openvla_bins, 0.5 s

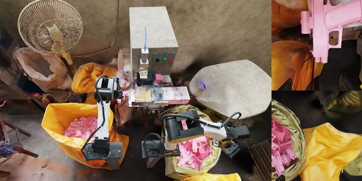R 499 321 803, 48 61 63, 42 47 -78, 69. L -163 58 1259, 1 34 94, 100 6 -4, 63. Camera 888, 1 -55 -84

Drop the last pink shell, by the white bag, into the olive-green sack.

128 128 128 128 128 128 193 130 135 141 128 128 129 173
